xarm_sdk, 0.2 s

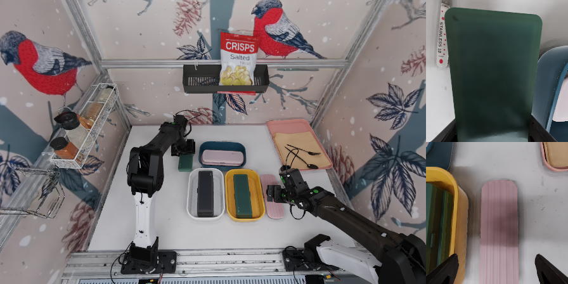R 243 -221 93, 51 8 -86, -2 -99 -10, 90. L 471 197 76, 20 -14 -97, -1 -99 14, 69. Camera -128 74 882, 64 -1 -77, -2 -100 1
right.set_servo_cartesian([242.8, -220.8, 92.9, -173.4, -30.5, -4.4])
right.set_gripper_position(841)
left.set_servo_cartesian([471.0, 197.4, 75.8, 171.5, -11.6, 1.3])
left.set_gripper_position(642)

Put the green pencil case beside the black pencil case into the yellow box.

right.set_servo_cartesian([242.8, -220.8, 92.9, -173.3, -30.5, -4.4])
right.set_gripper_position(850)
left.set_servo_cartesian([455.7, 184.6, 130.5, 171.6, -12.6, 1.2])
left.set_gripper_position(258)
